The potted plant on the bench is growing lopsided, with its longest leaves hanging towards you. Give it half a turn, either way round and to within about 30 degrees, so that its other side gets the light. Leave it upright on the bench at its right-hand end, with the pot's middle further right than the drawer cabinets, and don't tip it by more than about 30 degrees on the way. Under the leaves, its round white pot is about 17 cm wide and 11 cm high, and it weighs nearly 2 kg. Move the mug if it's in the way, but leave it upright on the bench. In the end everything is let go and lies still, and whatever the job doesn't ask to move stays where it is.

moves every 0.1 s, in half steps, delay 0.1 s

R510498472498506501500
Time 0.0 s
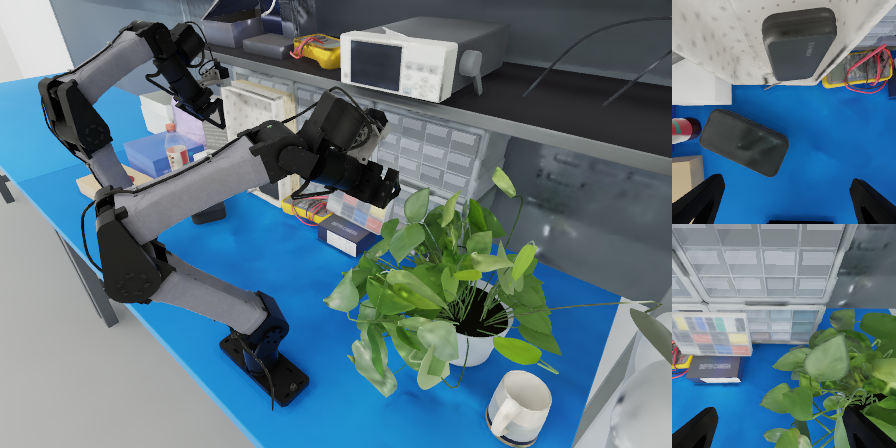C535 R519587411558551563573500432092 L418591502536587535572498430092

R521496442494514502500
R526494421493518504500
R518484418494516502500
R509476423496512501500
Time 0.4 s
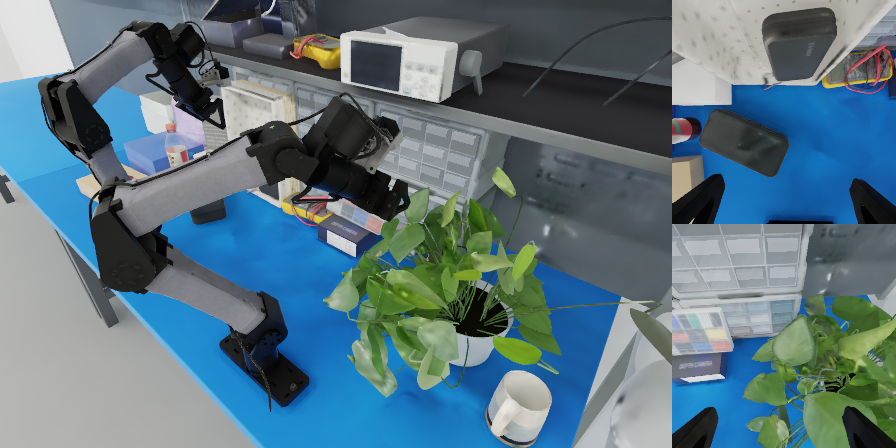C535 R523588401564554554565499424092 L418591502536587535572498430092

R505478424497510503500
R501478428498510504500
R499478429498510504500
R498478430498508504500
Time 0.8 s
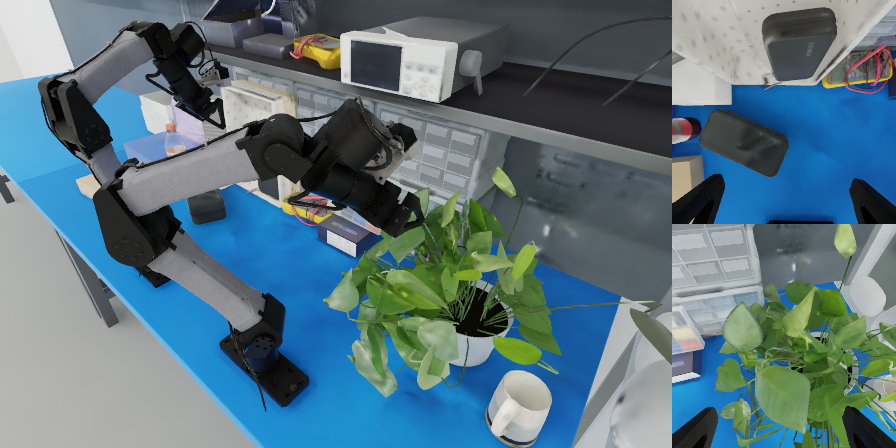C535 R526585385570557543554498416092 L418591502536587535572498430092

R502478429500506503500
R506480431501504504500
R510482435501502504500
R518484442
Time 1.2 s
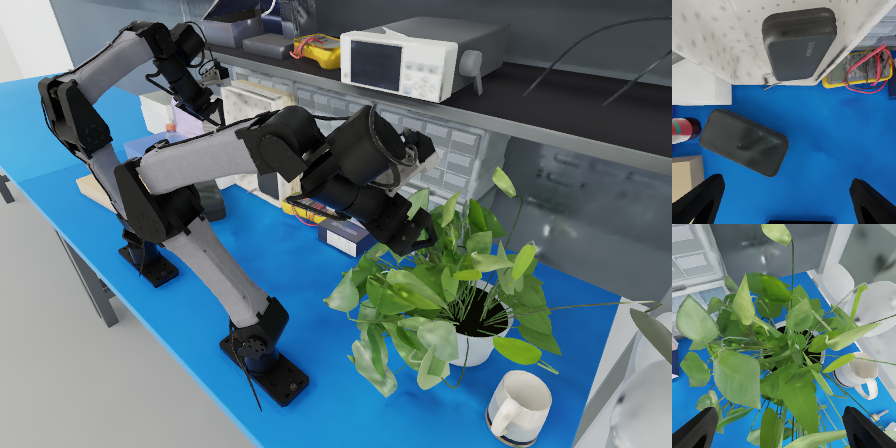C535 R529583370573560534544498410092 L418591502536587535572498430092

R524488442501494502500
R529492442501494502500
R533494444500492500500
R536498444500490500500
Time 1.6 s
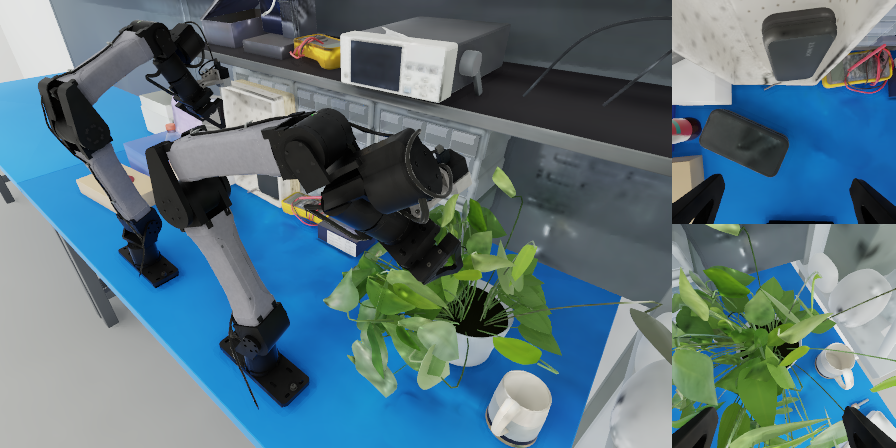C535 R535584357571563531541500409092 L418591502536587535572498430092

R538502443501490502500
R539512444503490500500
R539518447503490500500
R539522450503488500500
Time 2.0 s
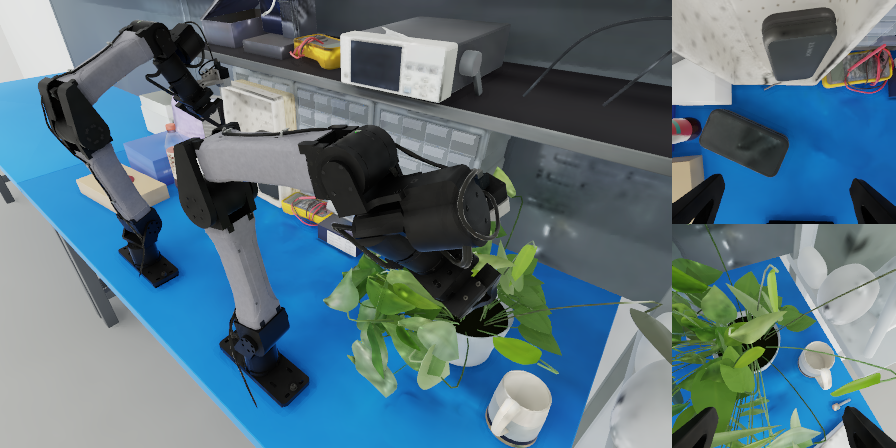C535 R543588346569565532542500409092 L418591502536587535572498430092

R545526455502486499500
R547534459500486500500
R548540463500484500500
R552544468499484498500
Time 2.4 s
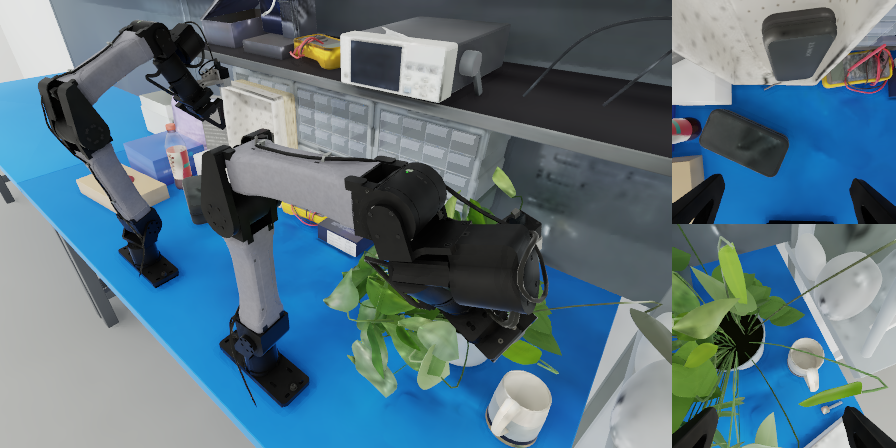C535 R550596338564568535546502411092 L418591502536587535572498430092

R556548472497484497500
R557552477496484495500
R559554485496482495500
R559556491495482497500
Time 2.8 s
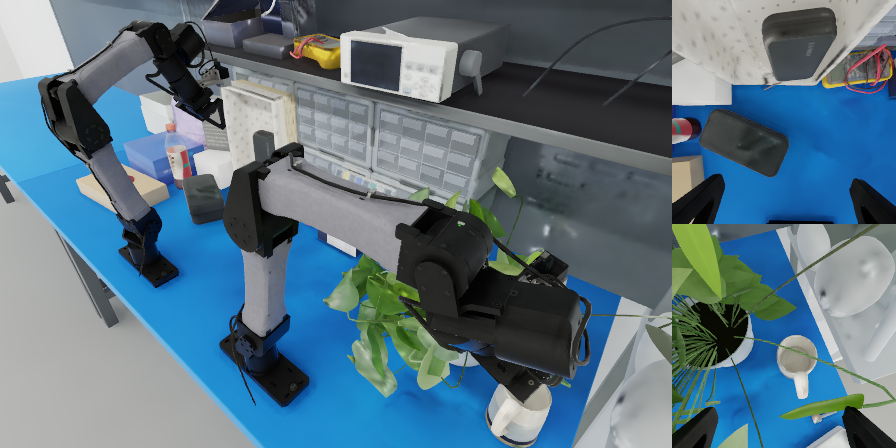C535 R557606332560570538551504414092 L418591502536587535572498430092

R557556498495482497500
R544538501496486495500
R537532500495488497500
R530528501496490498500
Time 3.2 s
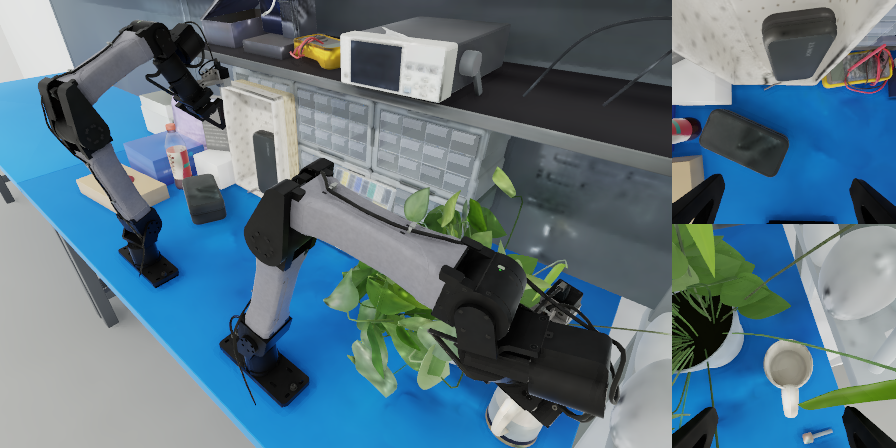C535 R564616332557571542557503418092 L418591502536587535572498430092

R530532503497490500500
R525532504497490500500
R524526503497492500500
R518520503497492500500
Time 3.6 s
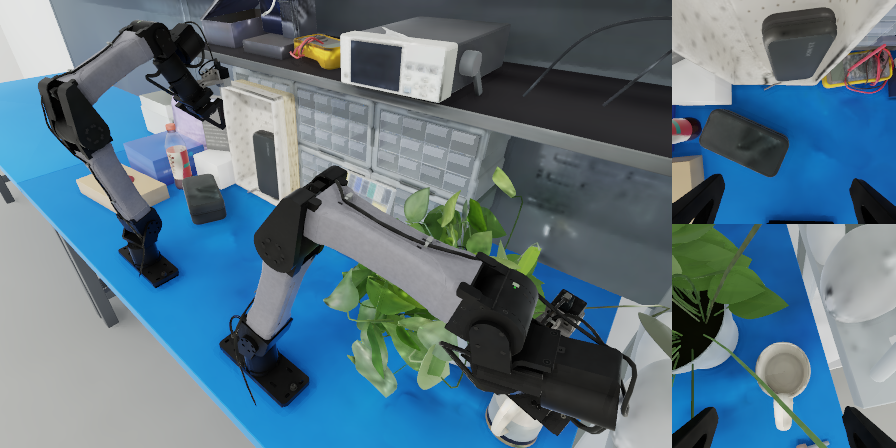C535 R567620332555571543560502420092 L418591502536587535572498430092

R517520504498494501500
R517520504498494501500
R517520504498494501500
R517520504498494501500
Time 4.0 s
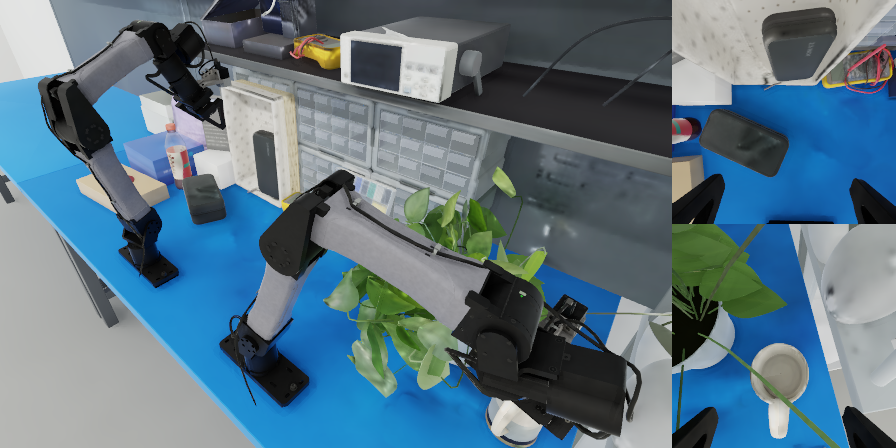C535 R568623332554572543561501421092 L418591502536587535572498430092

R514516504498494501500
R511510504
R508504503
R508502503
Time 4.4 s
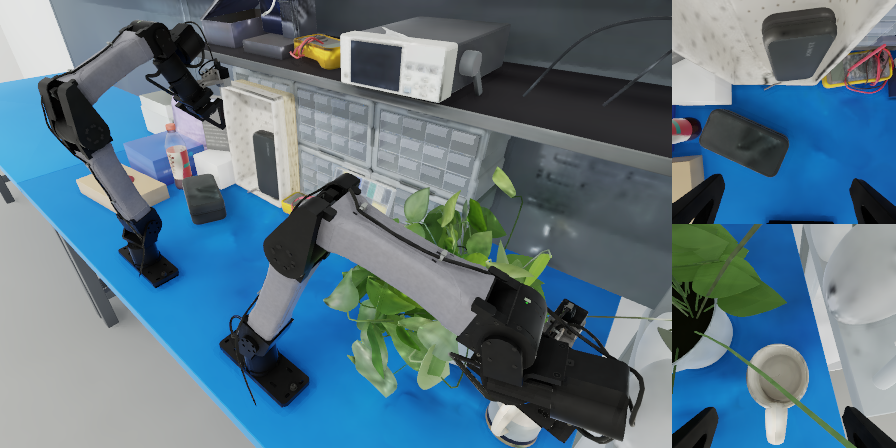C535 R569625332554572544562501422092 L418591502536587535572498430092

R508502503
R505504503
R501504504
R497504503
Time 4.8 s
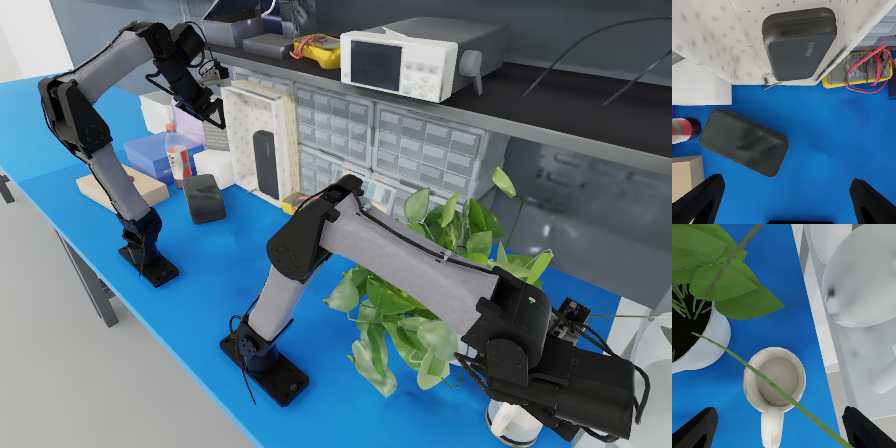C535 R571625332554572544563500422092 L418591502536587535572498430092

hold
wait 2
R504524510
R511548519
R517570528
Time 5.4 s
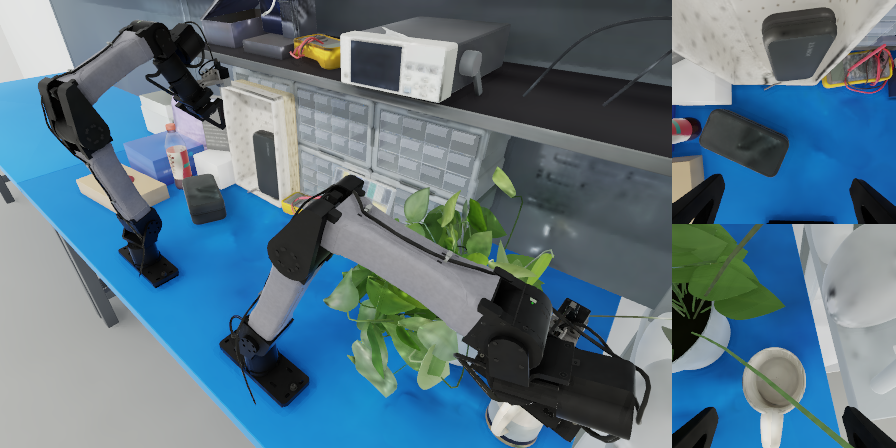C535 R571626333553572544564500423092 L418591502536587535572498430092

R517580528
R516562515
R515552505500506500500
R513544499500506500500
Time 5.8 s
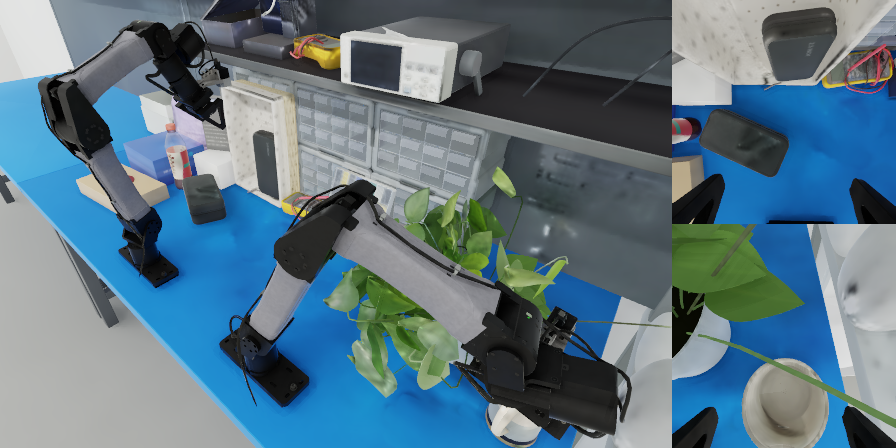C535 R573635338551573545566501424092 L418591502536587535572498430092

R510546502501506502500
R504540502503506503500
R501536504503506503500
R501532504
